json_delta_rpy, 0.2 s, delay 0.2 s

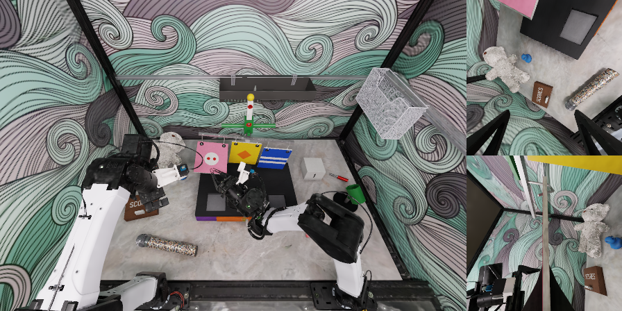R 344 127 237, 69 68 26, 25 12 -96, 5. L 266 297 258, 41 2 -91, -83 -39 -38, 96. Camera -55 59 792, 65 0 -76, 0 -100 0

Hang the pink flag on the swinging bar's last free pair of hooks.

{"right": {"position": {"x": 0.0, "y": 0.0, "z": 0.9}, "rotation": {"roll": -0.1, "pitch": 0.1, "yaw": -0.4}, "grip": 0.00}, "left": {"grip": 1.00}}
